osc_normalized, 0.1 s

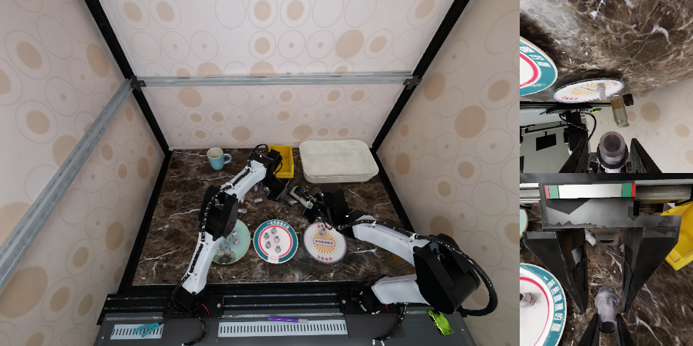R 330 -82 132, 59 58 -56, 78 -58 21, 15. L 345 -60 119, -31 -66 -68, 79 -58 21, 36. Camera -107 76 877, 62 -1 -78, -2 -100 0

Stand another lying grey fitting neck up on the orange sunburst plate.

[-0.010, -0.012, 0.007, 0.002, -0.007, -0.006, 0.81, 0.013, 0.031, -0.002, -0.003, -0.035, -0.015, 0.19]
